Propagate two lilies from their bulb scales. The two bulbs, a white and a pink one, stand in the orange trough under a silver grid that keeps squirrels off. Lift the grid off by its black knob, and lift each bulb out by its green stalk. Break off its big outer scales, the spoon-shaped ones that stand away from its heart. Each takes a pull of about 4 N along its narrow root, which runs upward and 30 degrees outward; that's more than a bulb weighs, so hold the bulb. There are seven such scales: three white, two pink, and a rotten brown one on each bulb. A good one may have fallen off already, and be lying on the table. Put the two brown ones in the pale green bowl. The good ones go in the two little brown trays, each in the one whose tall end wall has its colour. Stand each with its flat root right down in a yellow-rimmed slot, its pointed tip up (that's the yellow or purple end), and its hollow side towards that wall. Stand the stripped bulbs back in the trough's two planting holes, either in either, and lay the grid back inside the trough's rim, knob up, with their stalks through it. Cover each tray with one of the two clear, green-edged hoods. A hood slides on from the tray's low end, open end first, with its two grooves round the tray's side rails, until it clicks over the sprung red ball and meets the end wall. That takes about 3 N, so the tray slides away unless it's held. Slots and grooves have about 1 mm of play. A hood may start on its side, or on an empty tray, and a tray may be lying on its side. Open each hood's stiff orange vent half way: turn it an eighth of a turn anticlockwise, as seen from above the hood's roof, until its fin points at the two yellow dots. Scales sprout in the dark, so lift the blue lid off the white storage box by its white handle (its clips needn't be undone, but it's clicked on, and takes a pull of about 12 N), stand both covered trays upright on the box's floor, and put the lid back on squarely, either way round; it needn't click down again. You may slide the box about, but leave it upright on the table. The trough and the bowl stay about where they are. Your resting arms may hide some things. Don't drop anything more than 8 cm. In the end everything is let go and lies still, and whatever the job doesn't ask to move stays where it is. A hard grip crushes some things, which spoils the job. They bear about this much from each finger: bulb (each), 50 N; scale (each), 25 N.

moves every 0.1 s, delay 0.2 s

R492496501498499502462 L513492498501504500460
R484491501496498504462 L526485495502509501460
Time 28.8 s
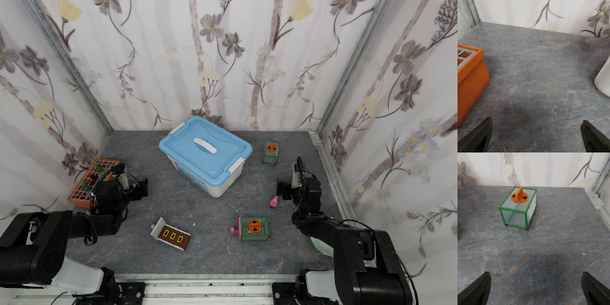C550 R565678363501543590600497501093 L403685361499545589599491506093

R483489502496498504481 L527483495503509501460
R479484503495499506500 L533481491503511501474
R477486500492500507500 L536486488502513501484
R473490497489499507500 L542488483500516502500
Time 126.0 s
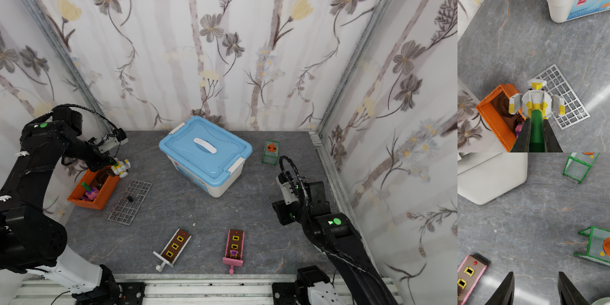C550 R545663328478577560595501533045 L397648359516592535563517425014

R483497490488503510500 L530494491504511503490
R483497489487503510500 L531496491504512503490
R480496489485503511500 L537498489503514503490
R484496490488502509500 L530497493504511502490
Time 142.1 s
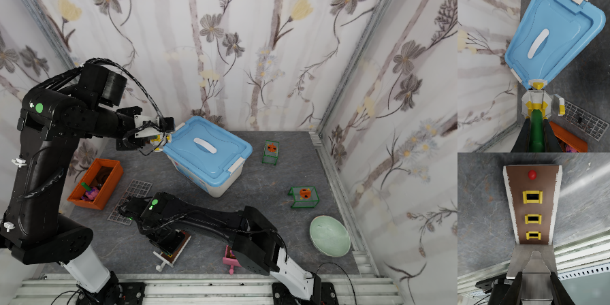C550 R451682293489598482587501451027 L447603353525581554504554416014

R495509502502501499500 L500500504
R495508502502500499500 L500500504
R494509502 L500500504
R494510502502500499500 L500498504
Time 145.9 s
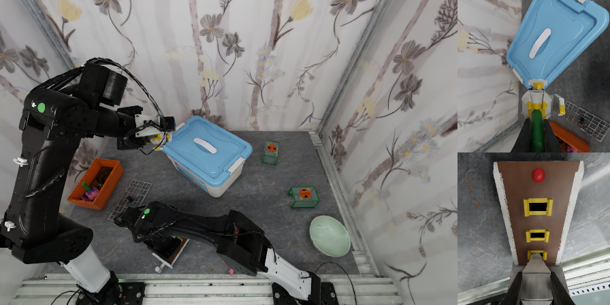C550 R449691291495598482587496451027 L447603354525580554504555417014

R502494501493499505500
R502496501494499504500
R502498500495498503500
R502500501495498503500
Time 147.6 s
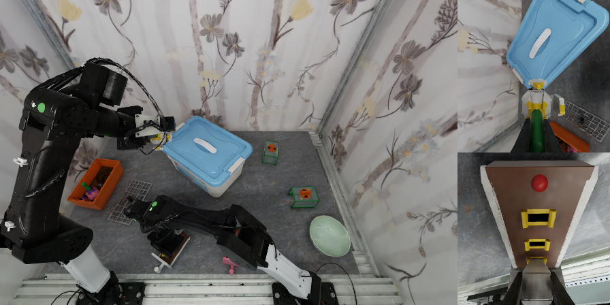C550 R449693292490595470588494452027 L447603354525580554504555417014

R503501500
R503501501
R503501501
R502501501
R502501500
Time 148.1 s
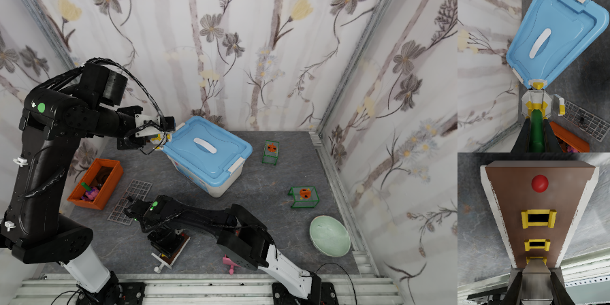C550 R449693292489595470588495452027 L447603354525580554504555417014

R502501501
R503501501501500498514
R503501501501500498514
R501500500500500499509
R498498499
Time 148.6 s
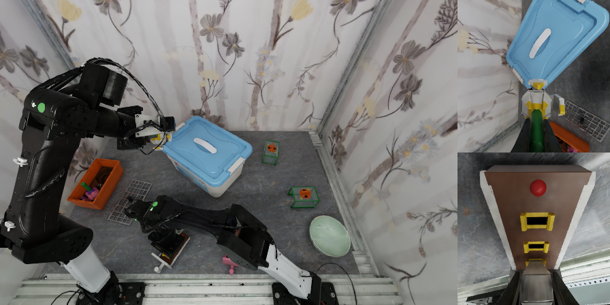C550 R450693292491595471588494452036 L447603354525580554504555417014

R496498499
R496498498
R496492498
R496486499
R497475502
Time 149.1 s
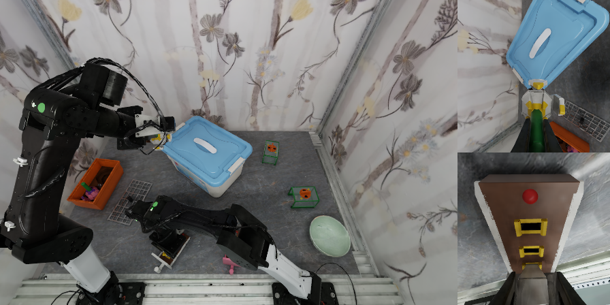C550 R451694293492596472587493452041 L447603354525580554504555417014

R498467504
R504463504
R510462504498501501500
R522463505497503500500
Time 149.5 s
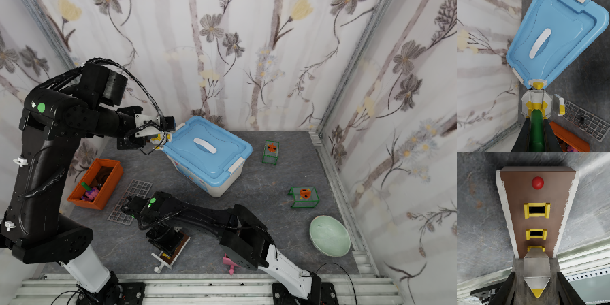C550 R449687293491596472588495452041 L447603354525580554504555417014

R528458506497504502500
R530450506498504505500
R532446505498505507500
R533448504498505507500
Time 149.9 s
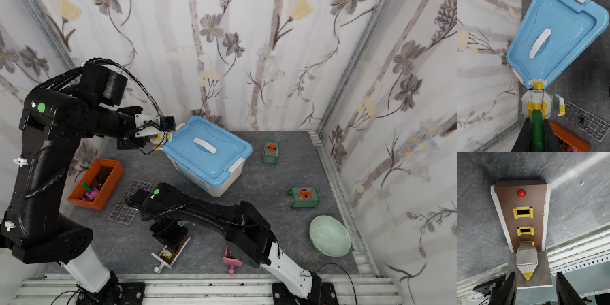C550 R455681296493595470586490450041 L447603354525580554504555417014

R535454503498506506500
R526466501498504505500
R527470505498506506500 L504498491500499497490
R528471509497509508500 L508496481500498493490
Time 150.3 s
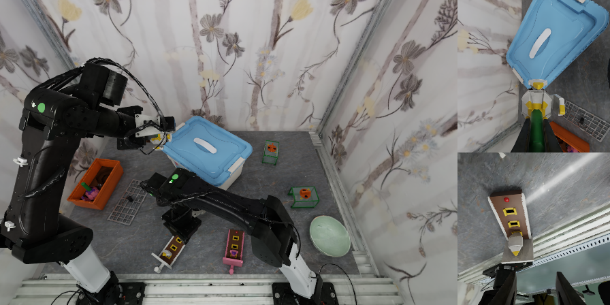C550 R467668299487594469582492443041 L447603354525580554504555417014

R533469514496512509500 L511493473500497490490
R530469522497514512500 L518494467499496486490
R525472524498515514500 L523498467497494483490
R519478521498513513500 L524506472495494484490
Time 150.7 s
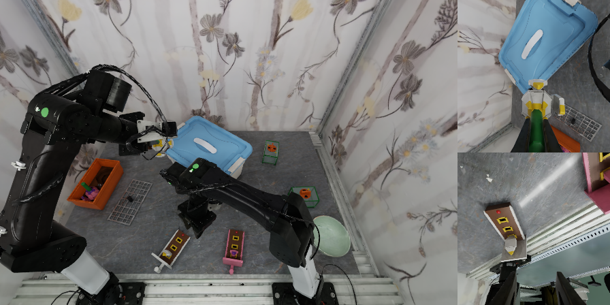C550 R476664303482593467576491436041 L448605349526582551507552415014

R515482520498513513500 L524514475493493484490
R514482521499513513500 L524518476492493484490
R515482521499514514500 L523519473492493483490
R515481520500513514500 L520517470492493483490
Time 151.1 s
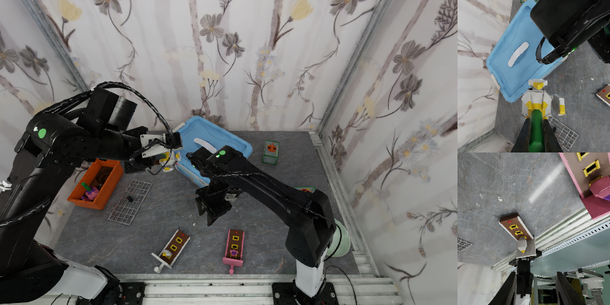C550 R484660311471590467565494424041 L455611338533582547516544412014

R513481518501512513500 L518516470493492483490
R511481516501511512500 L517518470492492483490
R505483509501508510500 L514510480495494487490
R504484506501506509500 L513512482495494488490
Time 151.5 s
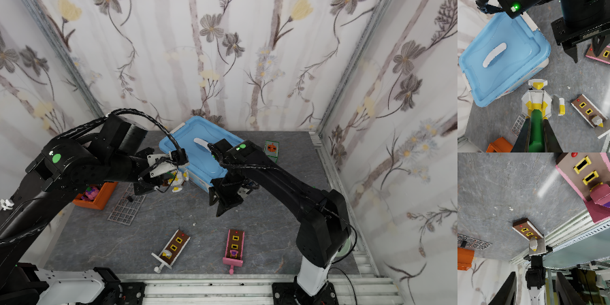C550 R490659319460586470554496416041 L459621328539583540526532409014

R503484504502506509500 L514516482494494488490
R505484505502506509500 L514526475492494488490
R503484504502505508500 L510517481494496490490
R500485503503503507500 L515516487495495489490
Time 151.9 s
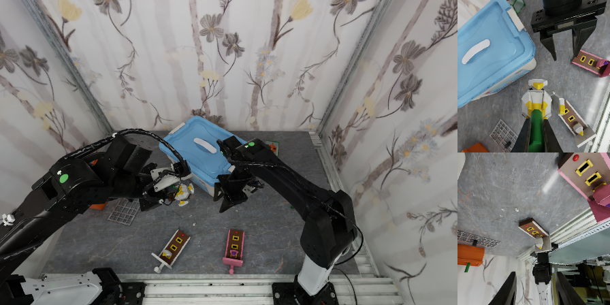C550 R493658322454584471549497413041 L462629321543583536533522408014

R497486500503502506500 L520519492495495489490
R497487498503501505500 L524528489493495489490
R497487498502501505500 L518519492495497491490
R497487498502501505500 L519513499497497491490
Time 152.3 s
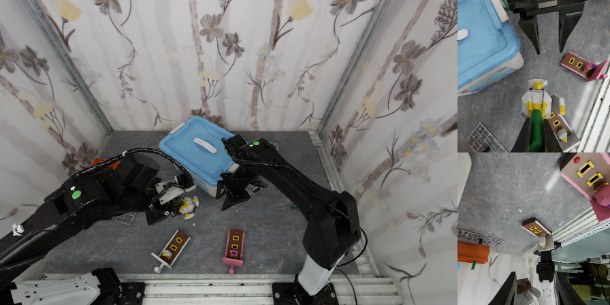C550 R494658323452583473547498411041 L466638316546583531538513409014

R498488498502501504500 L521507504499497492490
R498492499502501503500 L522510504499498493490
R499497500 L521513503498499495490
L516513504498499496490
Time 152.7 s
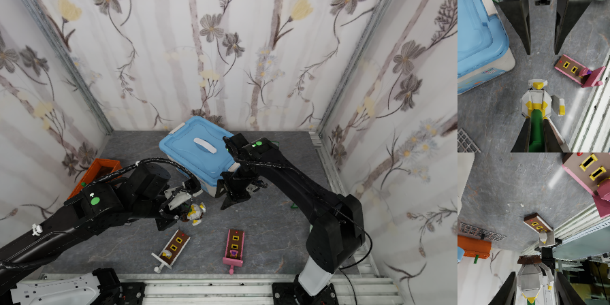C550 R494655322449582475546501411041 L470644315549582529541507409014

R500502501 L514509504499499496490
R500502500 L513506503499500496490
L512506502499500497490
L512507502
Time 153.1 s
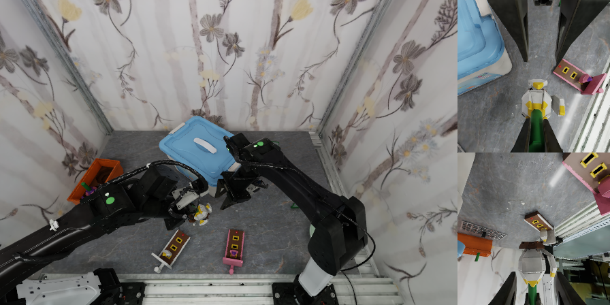C550 R493654322448582475545502411041 L474648317550582529543505410014

L511507501
L511507501
L508505500
L506504499
